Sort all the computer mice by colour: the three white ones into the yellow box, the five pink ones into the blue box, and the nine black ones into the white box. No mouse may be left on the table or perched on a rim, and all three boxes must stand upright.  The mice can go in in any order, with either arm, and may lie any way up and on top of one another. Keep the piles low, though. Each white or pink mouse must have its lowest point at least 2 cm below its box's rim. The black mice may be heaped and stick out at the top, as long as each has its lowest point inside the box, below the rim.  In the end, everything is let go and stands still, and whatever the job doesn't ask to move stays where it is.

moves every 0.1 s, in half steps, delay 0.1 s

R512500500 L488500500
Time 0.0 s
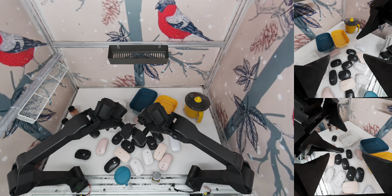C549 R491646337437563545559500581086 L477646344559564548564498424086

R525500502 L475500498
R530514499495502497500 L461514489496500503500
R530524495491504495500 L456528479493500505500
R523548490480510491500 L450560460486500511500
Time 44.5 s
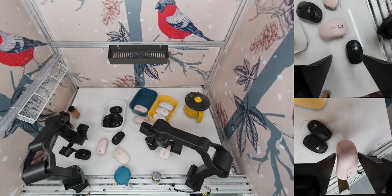C549 R527687326528595511589478461054 L402701330525596492471499404074

R467462624508444511490 L484510466496478499500
R466474630512444510490 L494502489498492500500
R466488630517442505490
R464492632521442504490
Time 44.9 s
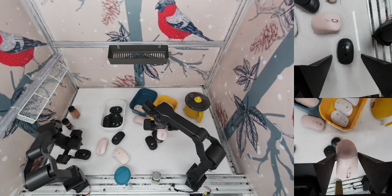C549 R522680351513596524599487497054 L398702324527596493485497401074

R464500632523444502490
R464504632526444499490
R466508630530446495490
R464508630531448492490
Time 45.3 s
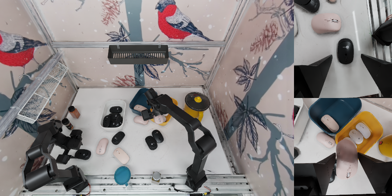C549 R515682378499591541593486533054 L398702324527596493485497401074

R466508632533450490490
R466508632536450488490
R464508630538452485490
R464506630540454485490
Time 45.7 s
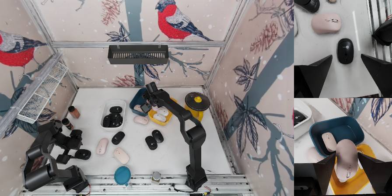C549 R508685405486580558575470559054 L398702324527596493485497401074

R468506628542458483490
R467506626541460481490
R475506600533472482490
R481500574526480487490
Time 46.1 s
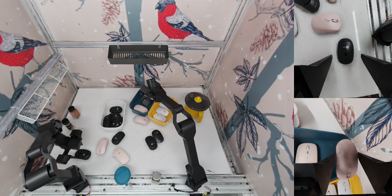C549 R502687430476565572551446567054 L398702324527596493485497401074

R490498536513490494490
R498500513504496497490
hold
hold
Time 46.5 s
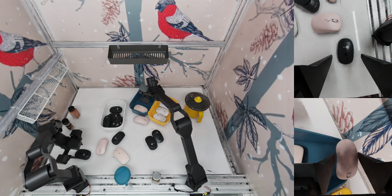C549 R500688437473560575544438565054 L398702324527596493485497401074

hold
hold
R500512500
R500524500498500498490
R500552500491500495490
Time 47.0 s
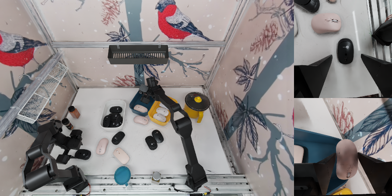C549 R500689437473560575544439566054 L398702324527596493485497401074

R500572502487500494490
R500572500489500494490
R500564500491500495490
R500538502
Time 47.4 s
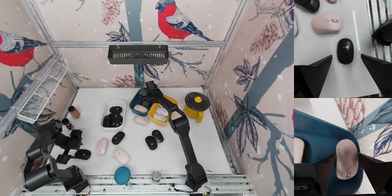C549 R500702436475567570542442570054 L398702324527596493485497401074

R502522502
R500506502500500500514
R500504500500500500513
R498482500504500501510
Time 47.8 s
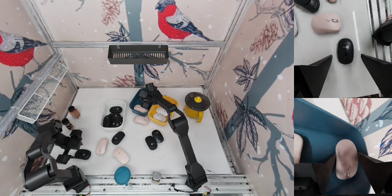C549 R500706437475568569542443571063 L398702324527596493485497401074

R502468500509500505500
R494438477503502506500
R483420452495502505500
R467440414482504503500
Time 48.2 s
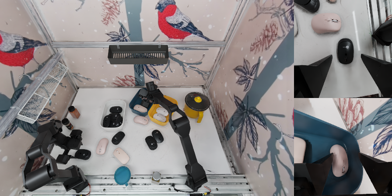C549 R499698434474566571543443569066 L398702324527596493485497401074

R456466390474504505500
R452492378475506506505
R452504375477506508505
R452510375479506508500
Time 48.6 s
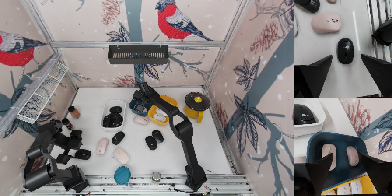C549 R490691413474575561548455576069 L398702324527596493485497401074

R452512375481506507500
R450514375481506507500
R452518375481506507500
R452518375481506507500
